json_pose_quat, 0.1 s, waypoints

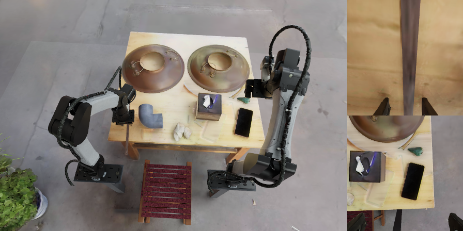R 273 -350 784, 45 -2 -89, -2 -100 1, 93. L 245 210 495, -3 1 -100, 10 -99 -1, 38. Camera -193 -42 1437, 47 2 -88, 5 -100 1
{"right": {"position": [0.273, -0.350, 0.784], "rotation": [0.009, 0.972, -0.009, 0.233], "gripper": 0.093}, "left": {"position": [0.245, 0.210, 0.495], "rotation": [0.003, -0.999, -0.053, 0.014], "gripper": 0.038}}

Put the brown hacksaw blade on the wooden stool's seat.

{"left": {"position": [0.249, 0.208, 0.483], "rotation": [-0.001, -0.999, -0.051, 0.003]}}
